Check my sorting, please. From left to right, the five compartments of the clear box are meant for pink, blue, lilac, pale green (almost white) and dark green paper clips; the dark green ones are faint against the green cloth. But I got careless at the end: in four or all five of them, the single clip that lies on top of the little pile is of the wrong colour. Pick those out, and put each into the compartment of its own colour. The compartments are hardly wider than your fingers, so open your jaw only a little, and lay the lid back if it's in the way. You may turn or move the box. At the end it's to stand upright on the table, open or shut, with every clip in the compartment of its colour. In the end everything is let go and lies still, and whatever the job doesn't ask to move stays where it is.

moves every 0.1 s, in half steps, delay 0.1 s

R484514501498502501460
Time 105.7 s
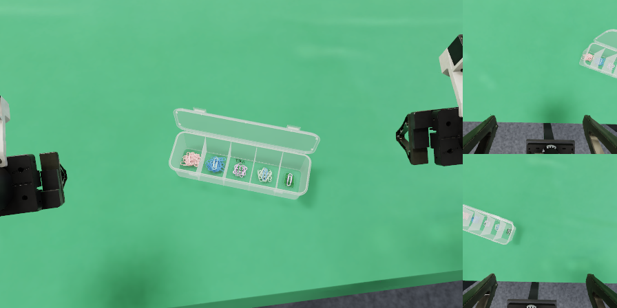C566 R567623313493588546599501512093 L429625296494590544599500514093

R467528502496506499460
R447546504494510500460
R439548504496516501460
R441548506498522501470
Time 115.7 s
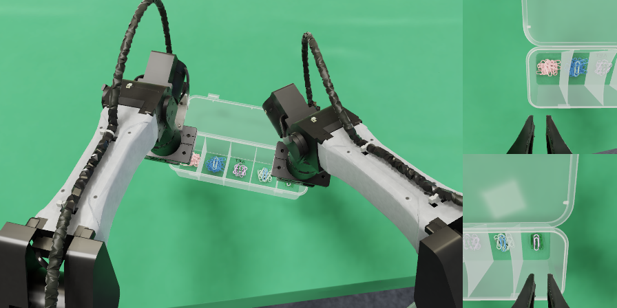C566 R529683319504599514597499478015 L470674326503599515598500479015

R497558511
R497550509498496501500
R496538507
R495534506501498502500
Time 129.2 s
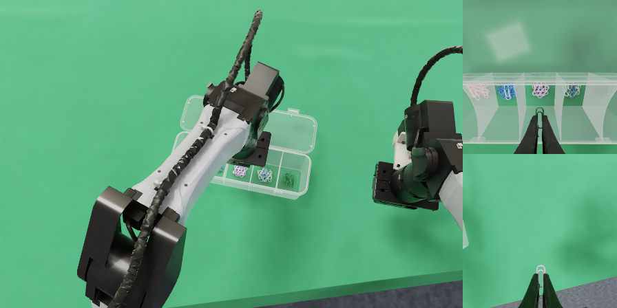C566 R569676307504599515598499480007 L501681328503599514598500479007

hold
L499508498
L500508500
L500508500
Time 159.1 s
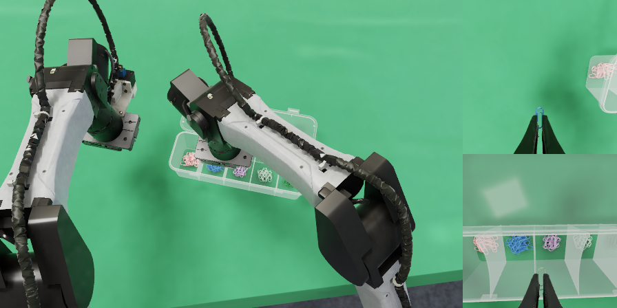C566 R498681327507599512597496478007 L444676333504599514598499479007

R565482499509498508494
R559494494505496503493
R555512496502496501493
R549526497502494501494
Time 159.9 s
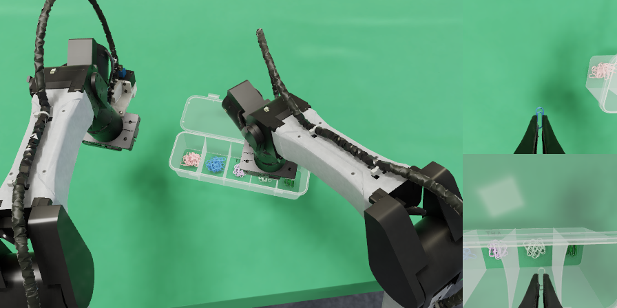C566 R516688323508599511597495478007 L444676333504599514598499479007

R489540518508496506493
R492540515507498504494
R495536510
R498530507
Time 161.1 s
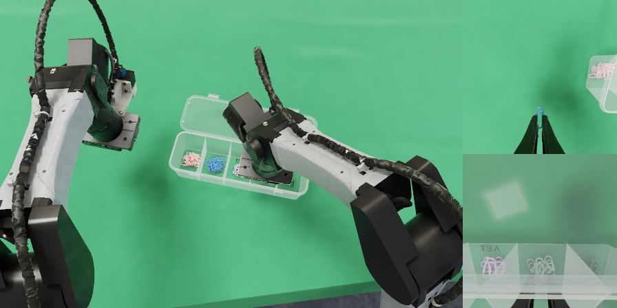C566 R515696325504599515598499480015 L444676333504599514598499479007

R499474504502500501500
R496458507
R496438507 L522498497
R496422507 L544494495
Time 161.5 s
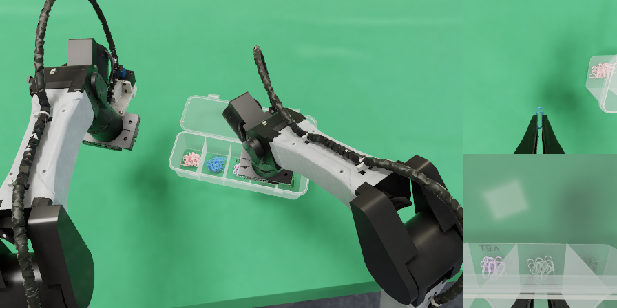C566 R515695325504599515598499480015 L444676333504599514598499479007

R498416499 L569496492
R500414487 L591494491
R500422485 L581492492
R503416482 L578486495508494500494
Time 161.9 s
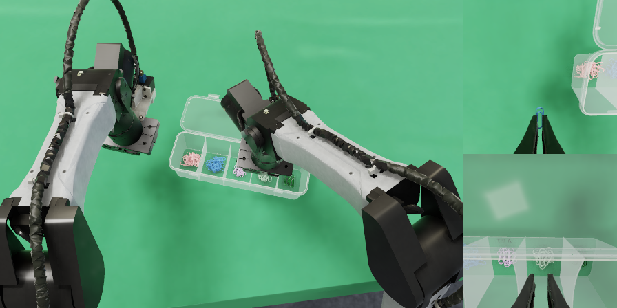C566 R514687326504599516598499480015 L454678331504599511597498477007

R502410480500500500500 L577480497510492499494
R502414479 L568478498510492499494
R522420464 L573474501510494499494
R542430447 L571474499510494499494
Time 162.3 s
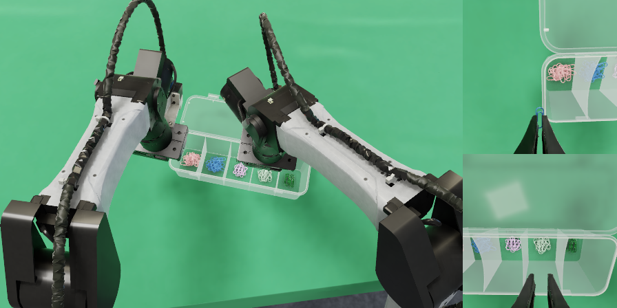C566 R514679325504599515598499480015 L465680329504599510597498477007

R557438441 L568476498510494499494
R546452452 L552476501510494499494
R540464460 L545478503510494499494
R536472466 L539478505510494499494
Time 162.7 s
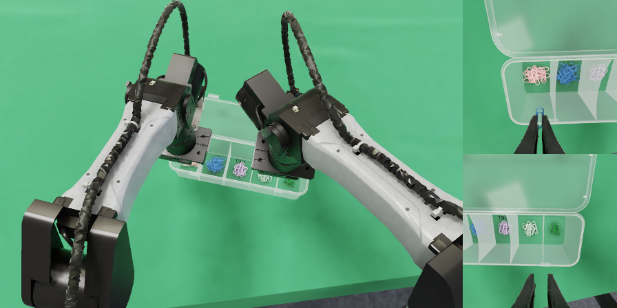C566 R520671318503599517598500480015 L476680327504599510597499477007

R535474464 L541478504508494500494
R530470470 L539480505508496500494
R525470473 L533480506508496500494
R520476477 L524480509508496500494
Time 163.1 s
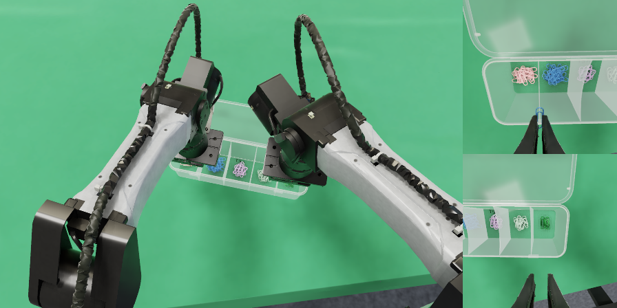C566 R524669315504599516598499480015 L480680326503599511597499478007

R518480478500500500526 L521482513508496500494
R518480478500502500526 L521486513508498500494
R520478477500502500514 L522488512508498498494
R521476479 L527490513508498498494
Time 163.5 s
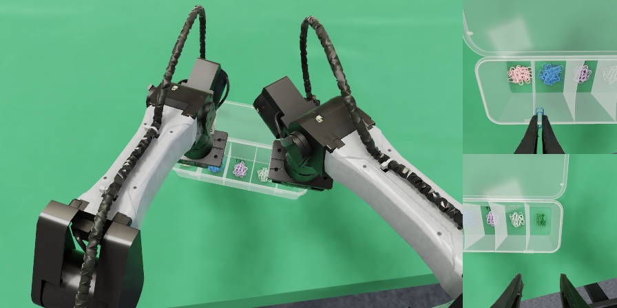C566 R526668313504599515598499480040 L483680326503599511598500479007

R519478481 L524492511506498498494
R516482485 L520492511506498498494
R512486486 L514492512
R510486486 L512490513506500500494
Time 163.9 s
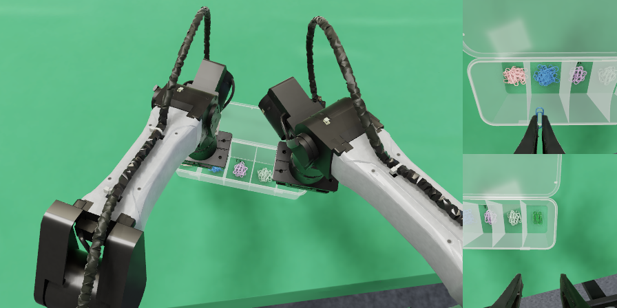C566 R527666312504599516598499480040 L484680326503599512598499479007

R509486489 L512490513506500500494
R507484489 L512490513506500500494
R507484489 L510490512
R508486491 L507492508
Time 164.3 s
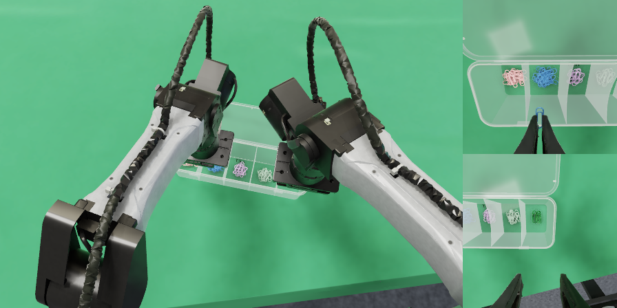C566 R528666311504599515598499480040 L485679326503599513598500479007

R506492494 L501496504
R503500497
hold
hold
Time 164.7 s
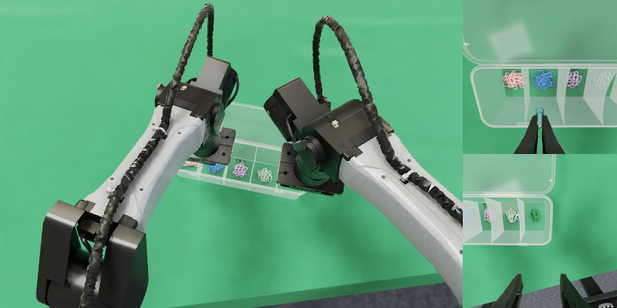C566 R529664310504599516598499479040 L486679327503599515598500479007

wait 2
L510512505
L519524513496502501494
L519526513498500501494
L512522511
L502532499
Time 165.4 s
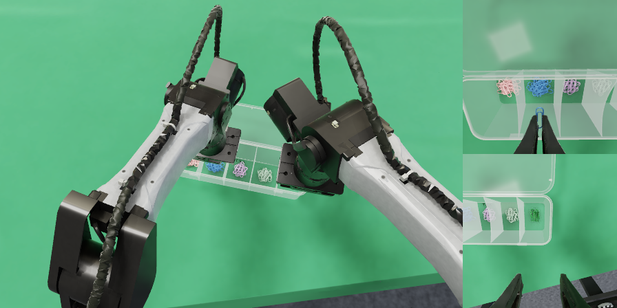C566 R529664310504599516598499479040 L488682329503599514598500478007

L497548497498498501494
L496564493
L496568493
L498556499500500500494
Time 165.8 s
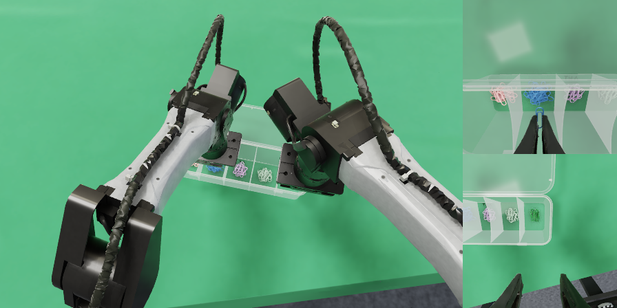C566 R529664310504599516598499479040 L489688329503599514598500479007

L498542501
L499530502
L498524501
L497522497
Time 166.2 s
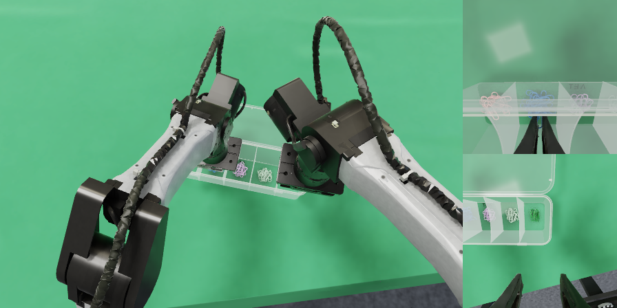C566 R529664310504599516598499479040 L489693330503599515598500479007

L495520491
L495518489496500501514
L495516489496500501509
L494514487496500501506
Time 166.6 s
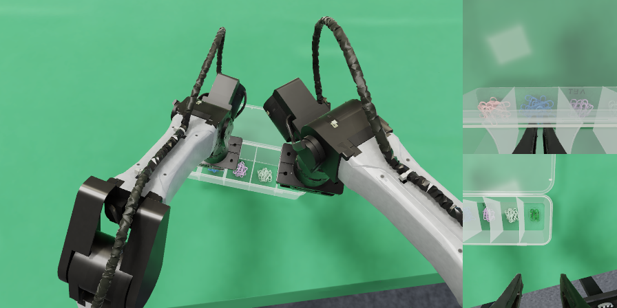C566 R529665310504599516598499479040 L489694331504599516598500479013

L495510489
L496500495
L498488501
L499472504502500499500
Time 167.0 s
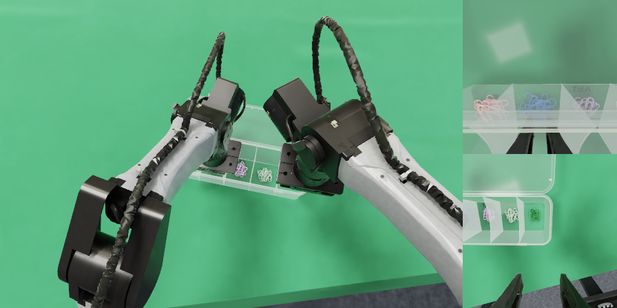C566 R529665310504599516598499479040 L489695329503599514598500479015

L502456506504500499500
L502440506
L502428506
L501416502
L499406498505500496500
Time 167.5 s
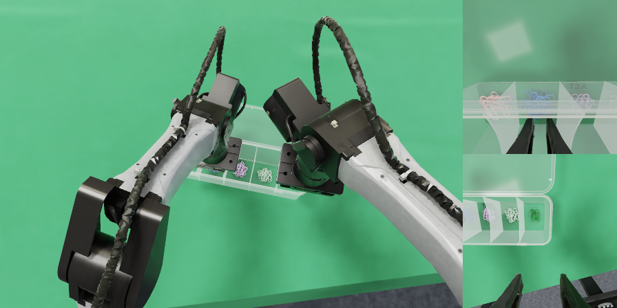C566 R529665310504599516598499479040 L489693330503599514598500479015

L496392495503500497500
L493384490
L471388473
L446394454
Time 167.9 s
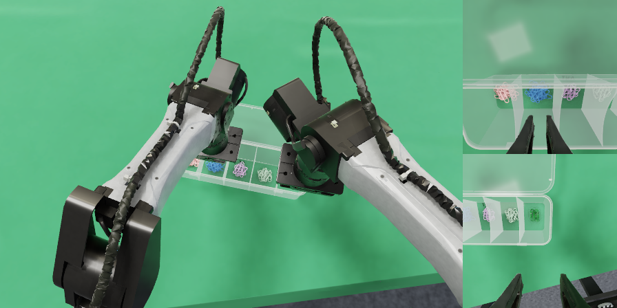C566 R529665310504599516598499479040 L489682330503599514598500479015

L435406447
L432420448
L449442455496502499526
L463458461496504499526
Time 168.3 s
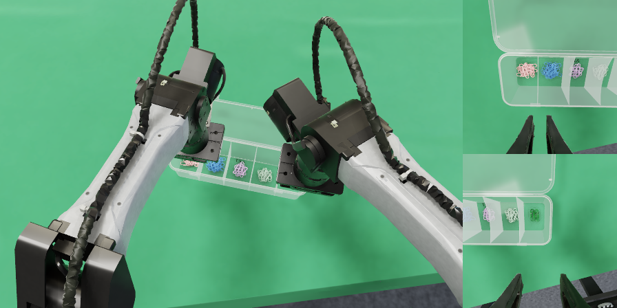C566 R529665310504599516598499479040 L480669325503599516598500481021

L479470471496506499514
L487474477
L493476483
L494476487
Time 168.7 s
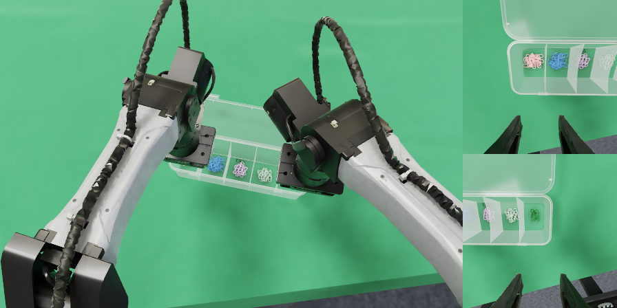C566 R529665310504599516598499479040 L477668322502599514598501480041

L495474489
L495474489
L497478490
L498484494
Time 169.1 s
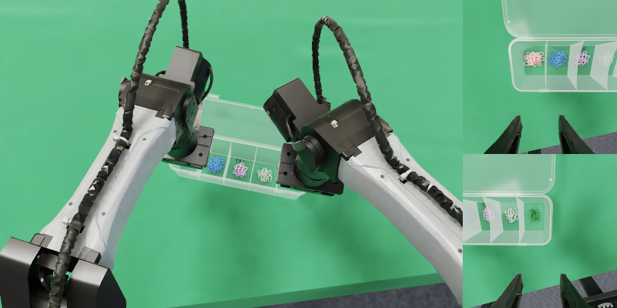C566 R529665310504599516598499479040 L477666321502599514598501479041

L501494496
hold
hold
hold
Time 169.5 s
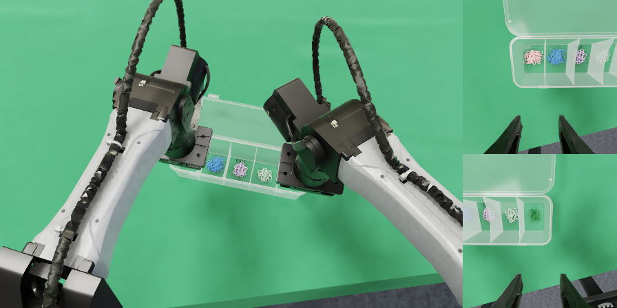C566 R529665310504599516598499479040 L477665321503599514598500478041

hold
hold
hold
hold
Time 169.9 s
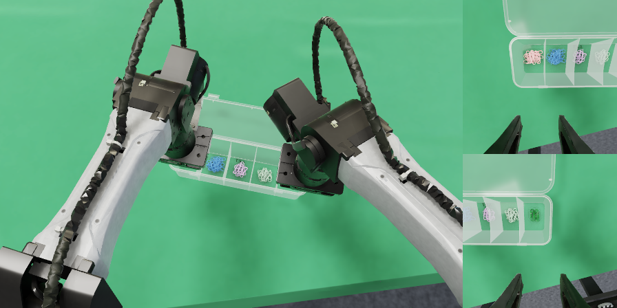C566 R529665310504599516598499479040 L477665321503599514598500478041

hold
hold
hold
hold
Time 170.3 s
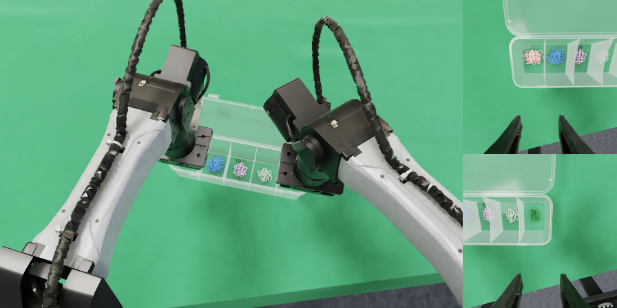C566 R529665310504599516598499479040 L477665321503599514598500478041

hold
hold
hold
hold
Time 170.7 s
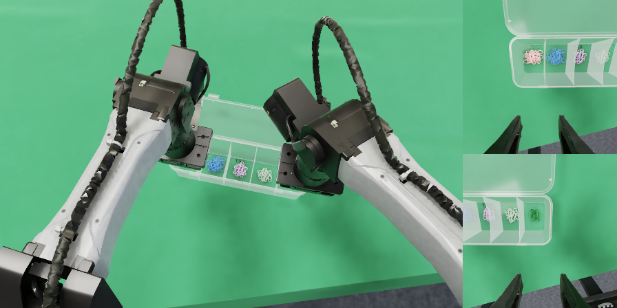C566 R529665310504599516598499479040 L477665321503599514598500478041

done
